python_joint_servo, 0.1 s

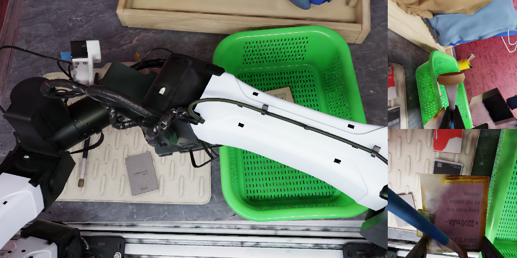R joints 65 119 112 -77 8 55, 201 69 137, 19 1 -98, 17 -98 2, 61. L joints -11 59 19 26 39 -59, 283 140 183, 61 -77 -18, -19 -37 91, 5. Camera 7 11 705, 34 9 -94, 3 -100 -8
right.servo_j([1.136, 2.081, 1.959, -1.351, 0.146, 0.952])
right.gripper.move(0.061)
left.servo_j([-0.195, 1.025, 0.334, 0.448, 0.689, -1.031])
left.gripper.move(0.005)

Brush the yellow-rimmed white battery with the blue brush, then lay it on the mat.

right.servo_j([1.131, 2.078, 1.954, -1.342, 0.149, 0.952])
right.gripper.move(0.050)
left.servo_j([-0.188, 1.052, 0.354, 0.442, 0.691, -1.027])
left.gripper.move(0.000)
